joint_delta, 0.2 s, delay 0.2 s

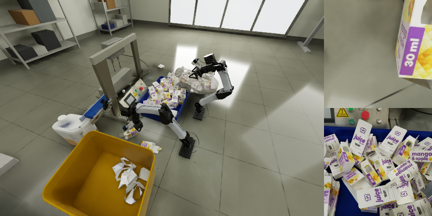R joints -9 51 107 -89 -6 -10, 143 -224 440, 85 -2 -53, 2 -100 7, 95. L joints 10 127 120 -84 1 -51, 423 292 125, -1 -1 -100, 88 -48 0, 62. Camera -44 810 1017, 30 -65 -70, -91 -42 0

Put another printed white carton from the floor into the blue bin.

L481575630505432524499
